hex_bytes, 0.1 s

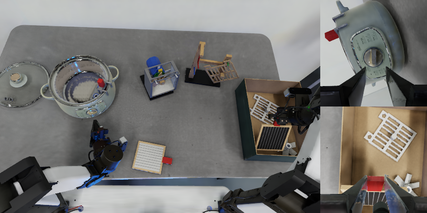R 471 674 282, 1 95 31, 100 -1 -2, 24. L -202 760 274, -36 18 91, -22 93 -28, 29. Camera 852, 5 90 43, 100 -6 0

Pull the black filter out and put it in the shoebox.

8197FB8DD7FC7057F3FFF800800800800800800A80
